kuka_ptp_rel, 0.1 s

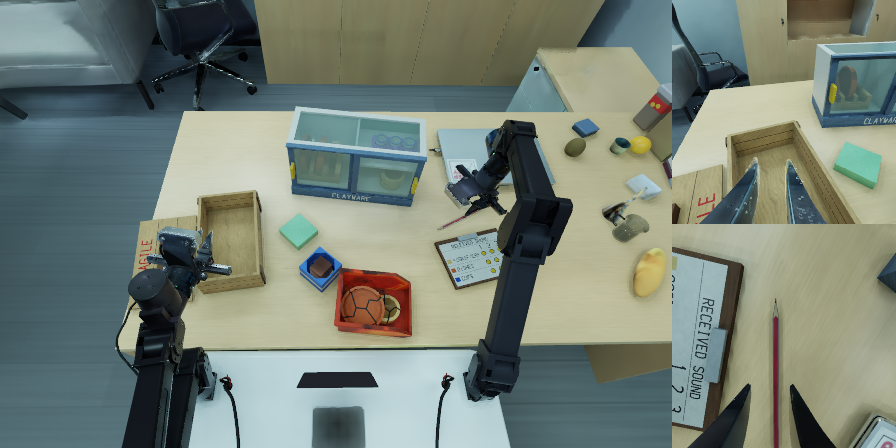R joints -10 136 128 -89 -13 -128, 430 -336 65, -13 23 -96, 89 46 -1, 28. L joints 9 21 15 -1 18 4, 268 294 191, 97 -16 -17, -16 -99 0, 18. Camera -113 30 866, 52 -2 -85, 0 -100 2

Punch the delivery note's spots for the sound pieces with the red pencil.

R: PTP_REL {A1 -0.12, A2 1.25, A3 -0.06, A4 -0.26, A5 -1.85, A6 -0.49}
R: GRIP(28.5)
L: GRIP(19.4)
